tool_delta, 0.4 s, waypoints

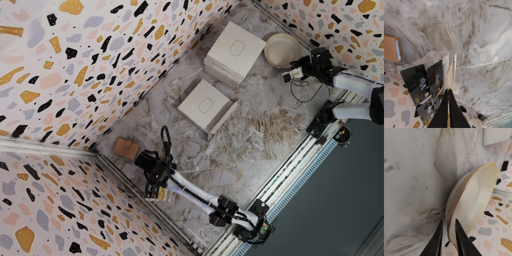R 509 1129 505, -33 78 52, -42 -62 66, 22. L -120 1047 -13, -6 100 3, 99 6 -14, 1. Camera 1164, 0 99 16, 100 0 0

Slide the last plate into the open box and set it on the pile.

R500500500500500500499 L500501458510504500499
